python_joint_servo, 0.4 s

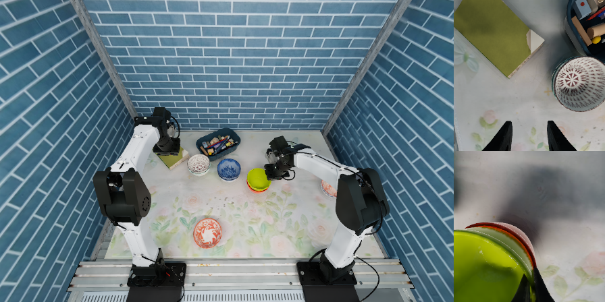R joints 20 108 80 -49 -7 12, 368 -148 80, 16 19 -97, 17 -97 -16, 6. L joints 0 112 106 -67 0 0, 439 299 179, 29 0 -96, -1 -100 0, 38. Camera -55 63 796, 63 -1 -77, -1 -100 1
right.servo_j([0.354, 1.881, 1.388, -0.848, -0.127, 0.211])
right.gripper.move(0.006)
left.servo_j([-0.007, 1.956, 1.853, -1.174, -0.003, -0.002])
left.gripper.move(0.038)

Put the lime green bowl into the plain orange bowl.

right.servo_j([0.354, 1.881, 1.388, -0.848, -0.127, 0.212])
right.gripper.move(0.038)
